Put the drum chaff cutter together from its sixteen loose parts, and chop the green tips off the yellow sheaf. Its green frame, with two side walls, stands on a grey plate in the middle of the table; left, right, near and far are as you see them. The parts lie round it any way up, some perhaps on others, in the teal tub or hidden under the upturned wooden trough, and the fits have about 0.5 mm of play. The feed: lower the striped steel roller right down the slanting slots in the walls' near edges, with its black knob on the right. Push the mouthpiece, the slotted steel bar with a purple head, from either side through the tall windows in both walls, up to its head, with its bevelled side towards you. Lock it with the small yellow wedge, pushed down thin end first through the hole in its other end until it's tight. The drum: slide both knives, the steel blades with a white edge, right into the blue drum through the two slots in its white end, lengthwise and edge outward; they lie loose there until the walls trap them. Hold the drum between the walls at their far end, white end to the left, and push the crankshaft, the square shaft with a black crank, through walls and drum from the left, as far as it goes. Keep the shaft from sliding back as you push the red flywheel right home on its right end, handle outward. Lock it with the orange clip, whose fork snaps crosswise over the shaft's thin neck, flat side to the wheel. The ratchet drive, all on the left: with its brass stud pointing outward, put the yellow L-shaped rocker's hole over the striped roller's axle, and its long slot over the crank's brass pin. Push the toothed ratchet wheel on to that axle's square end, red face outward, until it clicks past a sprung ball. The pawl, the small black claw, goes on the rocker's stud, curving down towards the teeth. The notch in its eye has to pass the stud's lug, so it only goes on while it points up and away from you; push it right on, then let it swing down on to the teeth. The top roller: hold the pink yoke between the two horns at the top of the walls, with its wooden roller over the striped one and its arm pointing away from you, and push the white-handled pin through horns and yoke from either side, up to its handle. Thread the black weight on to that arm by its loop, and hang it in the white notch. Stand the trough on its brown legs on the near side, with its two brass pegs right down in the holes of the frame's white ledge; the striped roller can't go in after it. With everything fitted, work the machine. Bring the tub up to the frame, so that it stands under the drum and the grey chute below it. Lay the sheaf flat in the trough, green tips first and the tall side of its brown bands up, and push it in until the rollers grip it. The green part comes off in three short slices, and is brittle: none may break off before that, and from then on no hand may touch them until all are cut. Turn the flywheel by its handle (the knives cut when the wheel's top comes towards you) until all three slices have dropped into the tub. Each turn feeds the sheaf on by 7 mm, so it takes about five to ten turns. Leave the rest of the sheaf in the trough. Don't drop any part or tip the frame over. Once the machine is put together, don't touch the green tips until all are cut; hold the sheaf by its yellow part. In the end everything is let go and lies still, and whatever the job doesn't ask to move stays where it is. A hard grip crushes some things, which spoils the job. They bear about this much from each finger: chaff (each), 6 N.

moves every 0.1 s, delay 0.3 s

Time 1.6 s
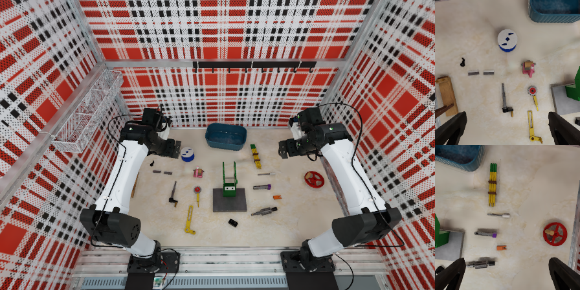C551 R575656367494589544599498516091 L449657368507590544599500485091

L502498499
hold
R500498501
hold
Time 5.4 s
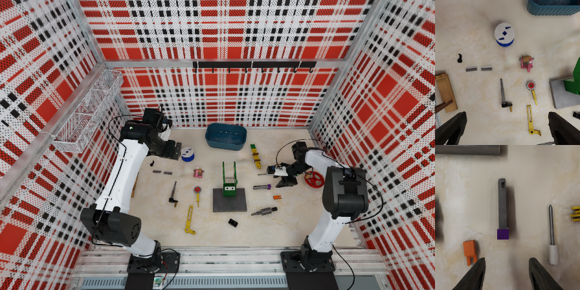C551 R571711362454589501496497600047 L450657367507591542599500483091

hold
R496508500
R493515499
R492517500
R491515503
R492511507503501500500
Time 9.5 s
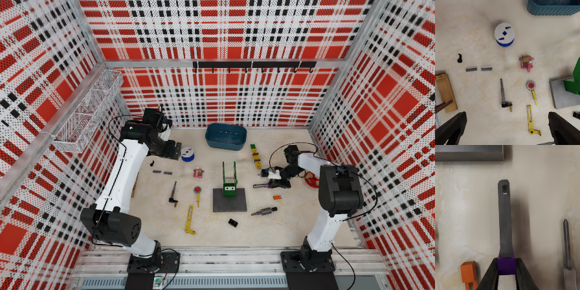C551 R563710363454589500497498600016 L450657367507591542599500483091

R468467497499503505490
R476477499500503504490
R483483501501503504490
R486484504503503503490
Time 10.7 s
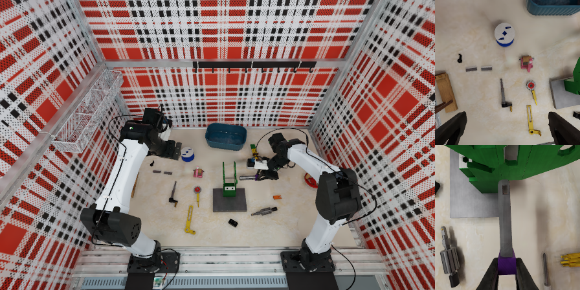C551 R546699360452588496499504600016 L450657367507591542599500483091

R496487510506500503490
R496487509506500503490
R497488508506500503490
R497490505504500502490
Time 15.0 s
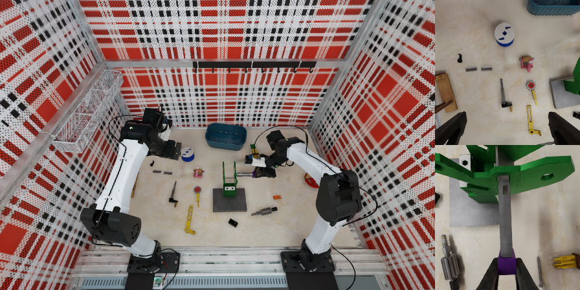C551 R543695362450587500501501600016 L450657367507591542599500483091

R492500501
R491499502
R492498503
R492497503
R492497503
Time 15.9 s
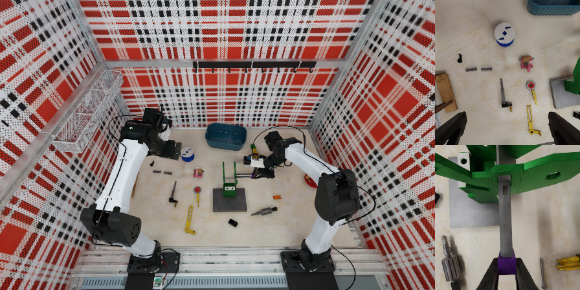C551 R542696361452588499502502600016 L450657367507591542599500483091

R493496503502499502490
R493496503502499502490
R500500500500500500490
hold
hold
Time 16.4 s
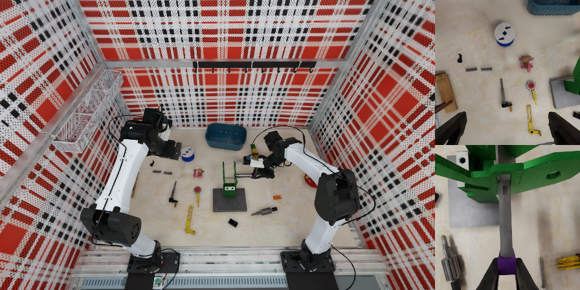C551 R542696362453588499502502600016 L450657367507591542599500483091

hold
R502499501
R505497501501499502490
R508496502501499503490
R510495502501499503490
R510495501501499504490
R509495500501499503490
R509496500
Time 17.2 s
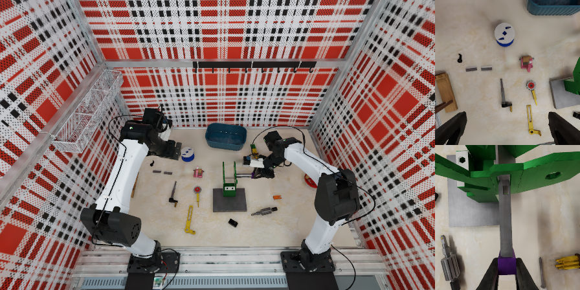C551 R542696362452588500501501600016 L450657367507591542599500483091

R509497498
R509498498
R510498498
R510498498
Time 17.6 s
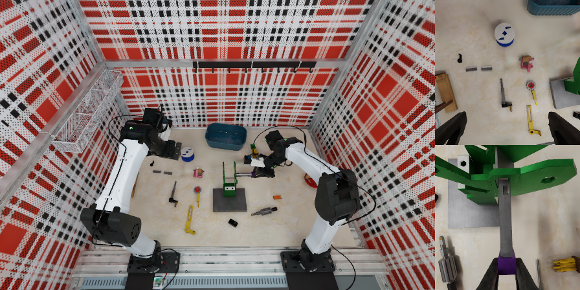C551 R542695362450586500500500600016 L450657367507591542599500483091

R509498497
R506498496
R503498495
R502498495
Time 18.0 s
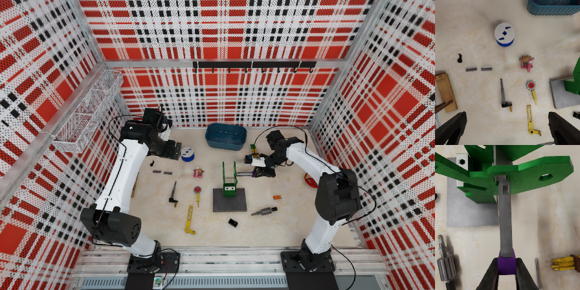C551 R544695363450586501501499600016 L450657367507591542599500483091

R501498497
R501498498
hold
hold
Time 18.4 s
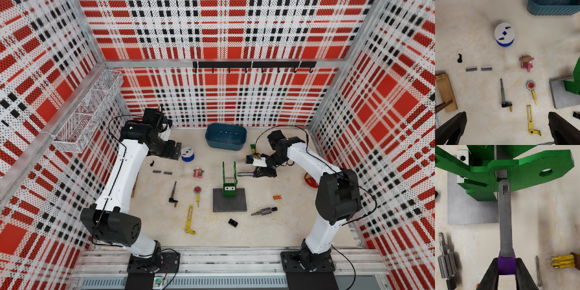C551 R544695363450586500500500600016 L450657367507591542599500483091

hold
hold
hold
hold
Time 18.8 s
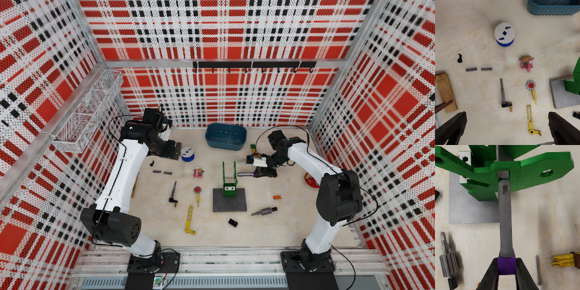C551 R544694362450586500500500600016 L450657367507591542599500483091

R497501500
R494501499498500500490
R493502498
R494501499
R495501500
R495501500
R495501500
R495501500
R495501501
R497501501
R498501502
R499501502
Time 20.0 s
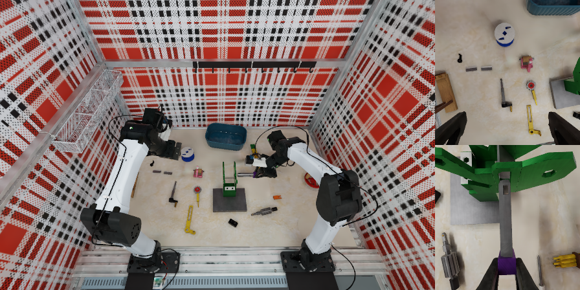C551 R544695362450587499501501600016 L450657367507591542599500483091

R499502502
hold
hold
hold
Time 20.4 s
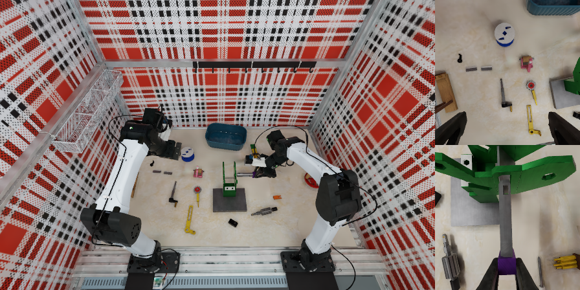C551 R543695362450586499501501600016 L450657367507591542599500483091

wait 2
R497500501
R495500501501500499490
R492500500
R492500500
R495500501
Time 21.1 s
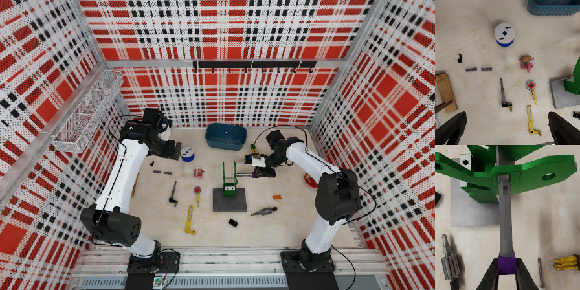C551 R542695362450586499500502600016 L450657367507591542599500483091

R497500501
hold
hold
hold
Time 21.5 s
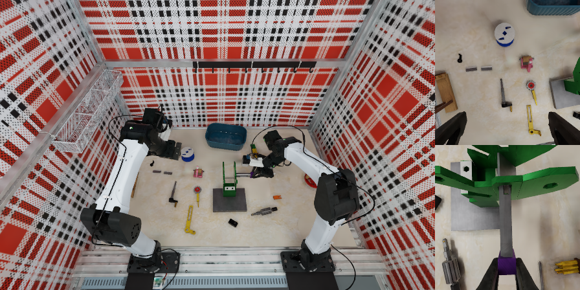C551 R540695362450587499501502600016 L450657367507591542599500483091

R499500501
R497500501
R494500501
R492500501
R494501501
R494501501
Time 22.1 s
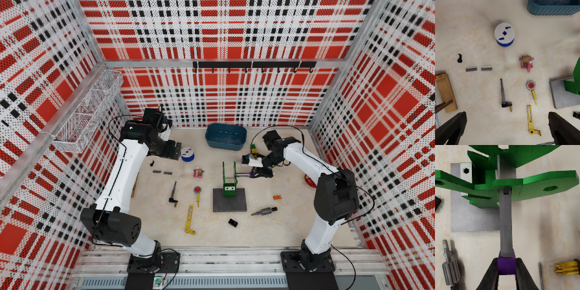C551 R539695362450587499501502600016 L450657367507591542599500483091

R494501500
R495500500
R494500500
R493500500
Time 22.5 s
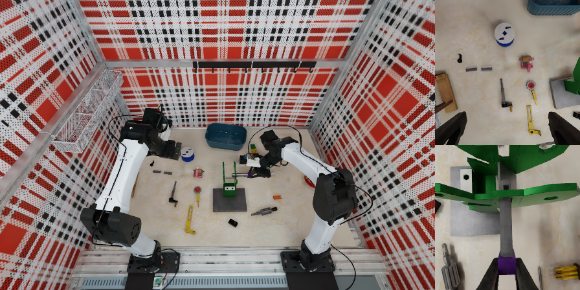C551 R537695362450587499500501600016 L450657367507591542599500483091

R494500501
R493500501
R493500500
R495500500
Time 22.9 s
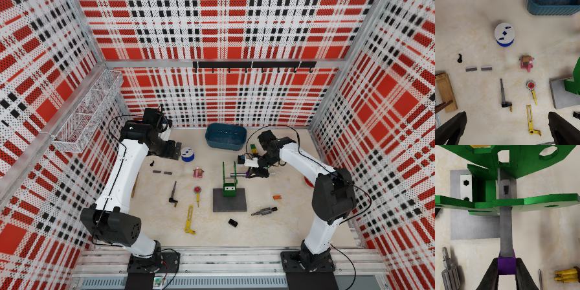C551 R535695362451587499500501600016 L450657367507591542599500483091

R494500501
R493500500
R494500501
R493500500
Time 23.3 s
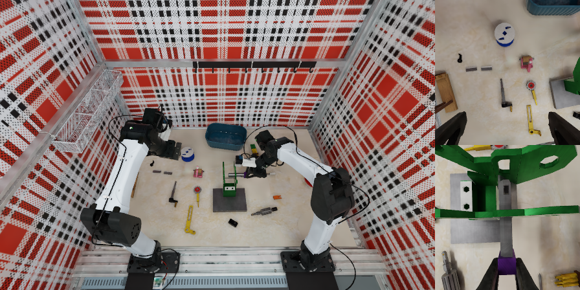C551 R533695362451587499501501600016 L450657367507591542599500483091

R493500500
R494500501
R493500500
R492500500
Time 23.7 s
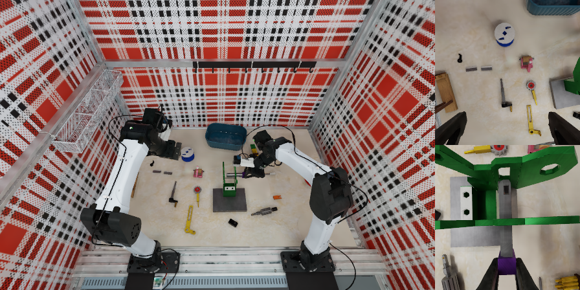C551 R530695362451587499501501600016 L450657367507591542599500483091

R494500500
R493500500
R493500500
R493500500
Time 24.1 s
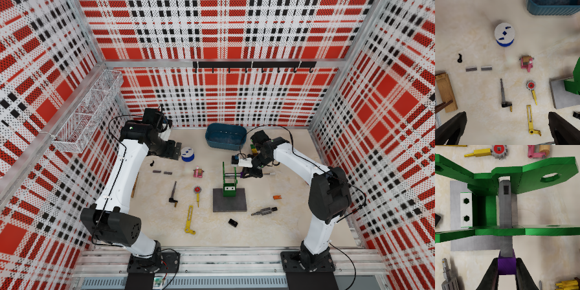C551 R528695362451587499501501600016 L450657367507591542599500483091

R492500500
R489500500
R488500500
R487500500
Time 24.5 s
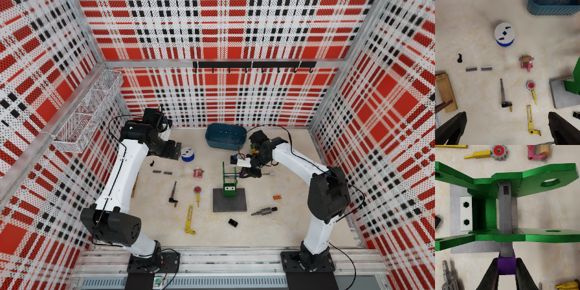C551 R528695362451587499501502600016 L450657367507591542599500483091

R500500500500500500490
hold
hold
hold
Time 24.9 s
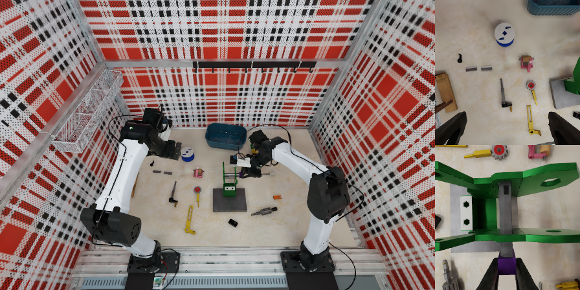C551 R528695362452588499500502600016 L450657367507591542599500483091

R492499498500498502490
R486498497501497504490
R485498497501497504490
R486498497501497504490
R486498497501497504490
R484494497501495508490
R482490497502494512490
R482490497502494511490
R482490497502494511490
R483491500503497510490
R485492503503499508490
R486492505504501507490
R486492505504501507490
R486492505504501507490
R485493502503499508490
R484493499502497508490
R484493498502496508490
R484493499502496508490
R484493499502496508490
R484493499502496508490
R484493499502496508490
R484493498502496508490
R484493499502496508490
R484493499502496508490
R484493499502496508490
R483496499501498505490
R483499500501500503490
R483500500500500502490
R481499500501499503490
R479497499501499504490
R476496499501499506490
R474496499502498506490
R472495499502498507490
R470494499502497508490
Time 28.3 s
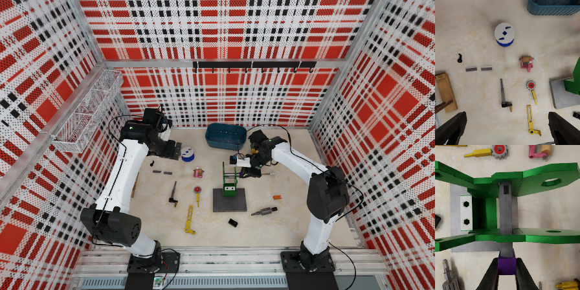C551 R528695362453588499500501600016 L450657367507591542599500483091

R470494499502497508490
R470494499502497508490
R500500500500500500490
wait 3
R490499497500498503490
R482497495500496506490
R482497495500497505490
R483497496500497505490
R480492496501494510490
R477487496502492515490
R477488495502492515490
R477488495501493515490
R480489500503497512490
R483490504504502509490
R485490504504502508490
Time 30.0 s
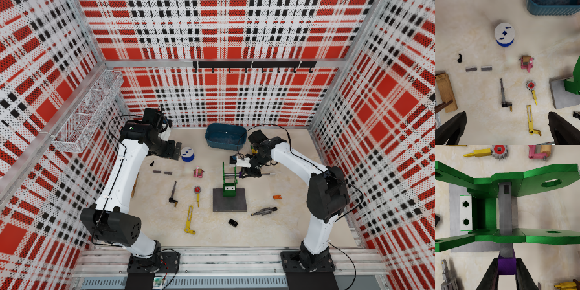C551 R527695362451587499499501600016 L450657367507591542599500483091

R489489504504502507490
R488492496500497506490
R488495489497492505490
R488495489497492505490
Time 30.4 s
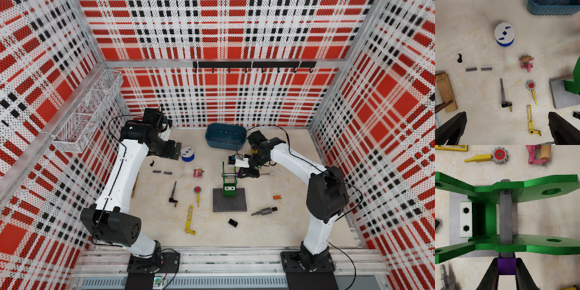C551 R526695362450587499499500600016 L450657367507591542599500483091

R488495489497492505490
R490495489498493505490
R490489497501497509490
R489483505505501513490
R489483504505501513490
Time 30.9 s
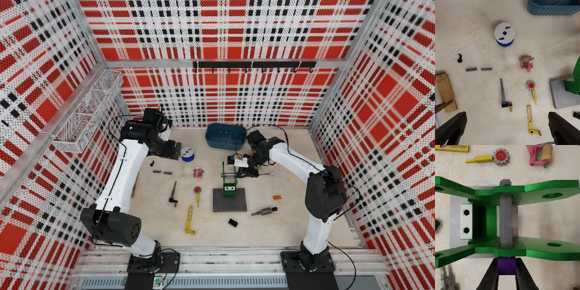C551 R525695362450587498498501600016 L450657367507591542599500483091

R489483504505500513490
R490485502503499510490
R490488500501498508490
R491490497501497507490
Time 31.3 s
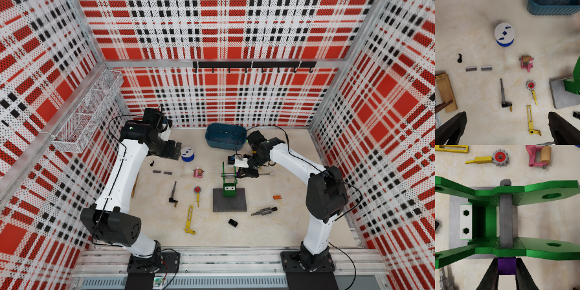C551 R525695362449586499498500600016 L450657367507591542599500483091

R491491497500497506490
R491491497500497506490
R491491497500497506490
R491491497500497506490
R491491497500497506490
R491491497500497506490
R491491497500498506490
R491491497500498506490
R492491497500498506490
R492493497499499504490
R493496498499500502490
R494498499499502500490
R495500499498503498490
R493499499499502499490
R490498499499501500490
R489497499500500501490
R487496498500500502490
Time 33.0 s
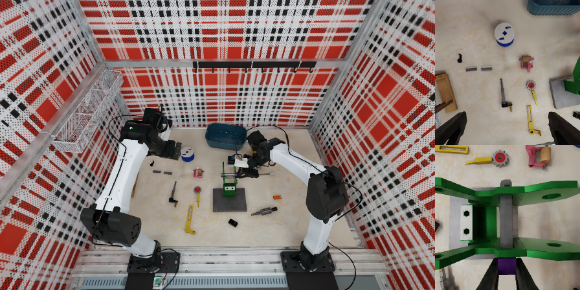C551 R524695362449586499498500600016 L450657367507591542599500483091

R486495498500500503490
R484494498501499504490
R484494498501499504490
R484494498501499504490
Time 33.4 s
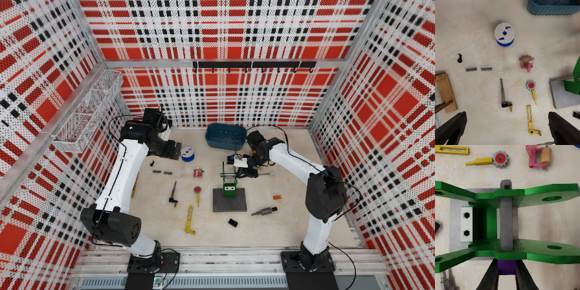C551 R524695362449586499499501600016 L450657367507591542599500483091

R484494498501499504490
R484494498501499504490
R484494498501499504490
R484494498501499504490
R484494498501499504490
R484494498501499504490
R494497499500500502490 L507513496497498500490
R503500500500500500490 L513526492493496500490
R503500500 L526547483488492500476
R502500500 L534556479485488500481
R502500500500500500514 L538563477484485500471
R502500500500500500506 L538564478484482500481
R503501500 L538568480483480501484
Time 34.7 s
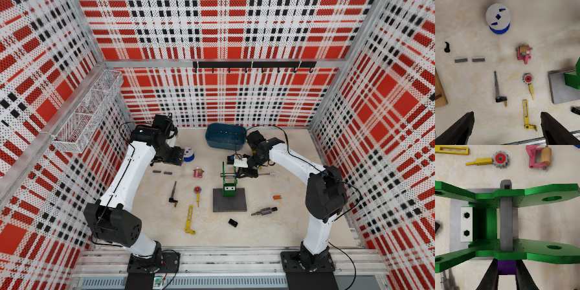C551 R524695362449586499498501600017 L459674359505596526599498486060

R507504503502501497500 L540570479482480501494
R511498502502501496500 L532566484487482500500
R514492502502501496500 L525563489491485499500
R527483504501508496500 L514548496496489498500
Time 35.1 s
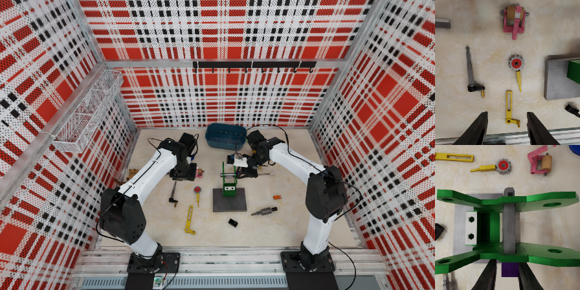C551 R523694361446584497497502600022 L471696350500600505600500499041

R540475505501514495500 L510537502499493498500
R558479508501527494500 L507520505501496498500
R573490511499539491500 L506509504501497498500
R582506512495548489500 L504504502
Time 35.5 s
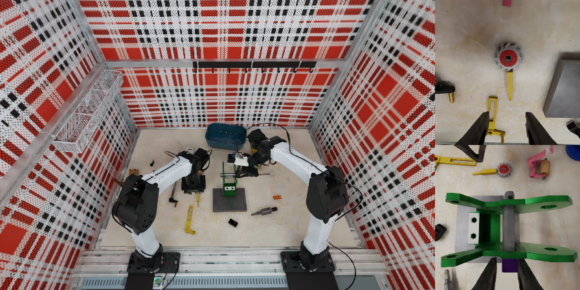C551 R523688361442581498497501600022 L475711347499600499600501508041

R583516515493553488500 L502503499
R584518519493555487500 L501503497
R586517520494557487500 L501503496
R588515520495558487500 L500503496
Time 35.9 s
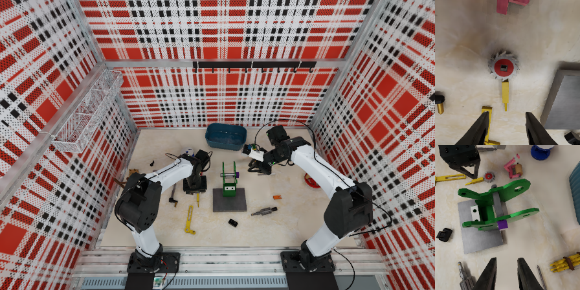C551 R539679362440578517529502596022 L476712349501600502599498510041

R590514518495558487500 L500503497
R592514517494559487500 L500502497
R593513516494560488500 L499501498
R594513514494560488500 L499500498
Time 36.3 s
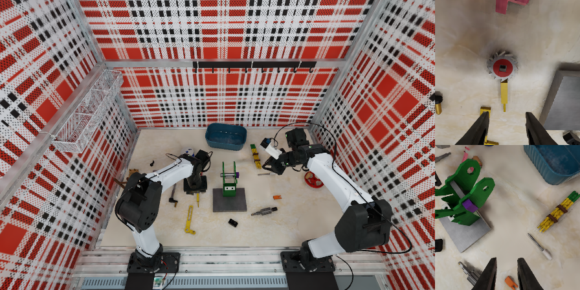C551 R556677366451579537568507573022 L476713349502600501599498511041

R595512511494561489500 L499500498
R587513508494554488500 L499500498
R578512505494548488500
R561511502495535488500
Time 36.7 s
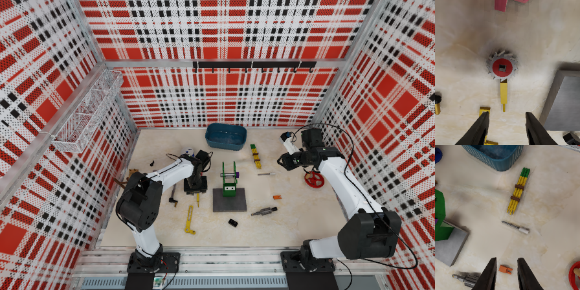C551 R576676371474581553595511530022 L476713349501600500599499511041

R549510501496526487500
R541510500496520487500
R538510499496517487500
R537510499496516487500
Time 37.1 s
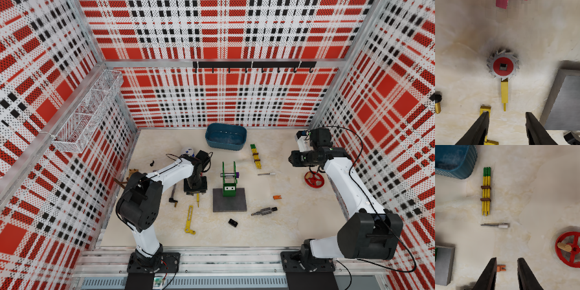C551 R584676372485582555599512508022 L476713348501600500599499511041

R537510499496515487500
R534510499496514487500
R529509499497511488500
R523506498497508489500
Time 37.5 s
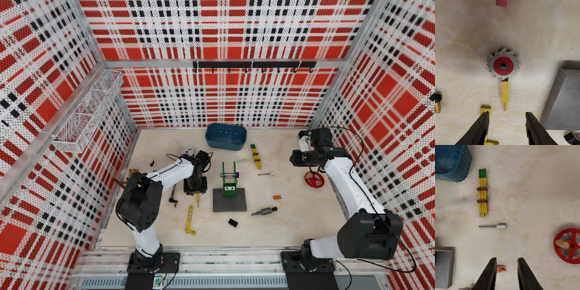C551 R586676372488583555599512504022 L476713348501600500599499511041

R519504498498506490500
R515503498498505492500
R511502498499504494500
R508501499500502496500
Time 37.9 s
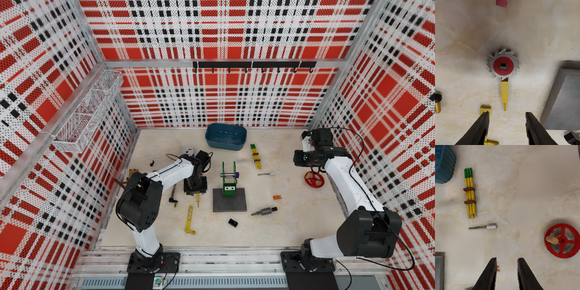C551 R591678372497584553600506497022 L476713348501600500599499511041

R504500499
R502500499
hold
hold
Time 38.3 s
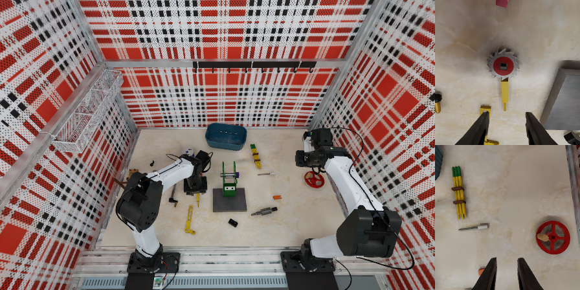C551 R593678372502585553600502494022 L476713348501600500599499511040

hold
L499508501501501501500
L498515501
L498517502
L500517505
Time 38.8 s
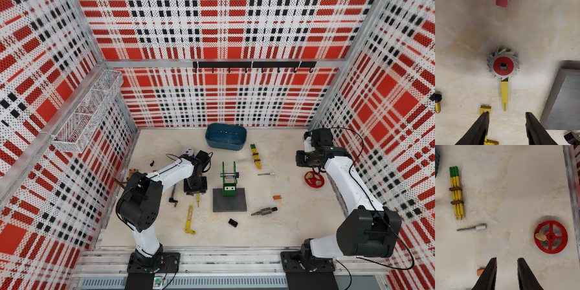C551 R594678372502585553600501494022 L476713348501600499599499511040

R499498501 L501515508503502500500
R499498501 L500513508503502500500
R499498501 L500512508503502500500
L500508508
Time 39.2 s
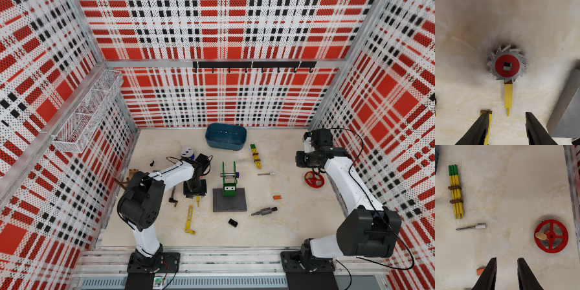C551 R594679371502585552600501494022 L475718346500600498599500511040

L500509508
L499510507
L499511506
L498509506
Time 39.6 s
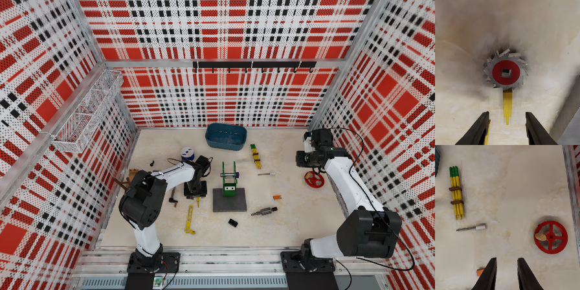C551 R594678372502585553600501494022 L476721347501600499599499510040

L499505507
L499503507
L499502506
L498503506
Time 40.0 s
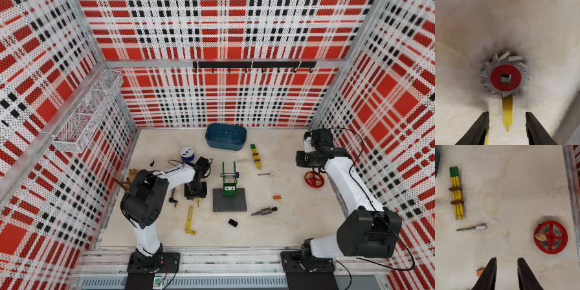C551 R594678372502585553600501494022 L476723347501600499599499510040

L498502505
L499502505
L499501503
L499501502
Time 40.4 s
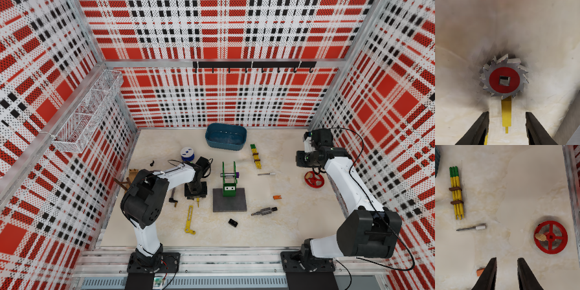C551 R594678372502585553600501494022 L476723348501600500600500509040

hold
hold
hold
L499501500
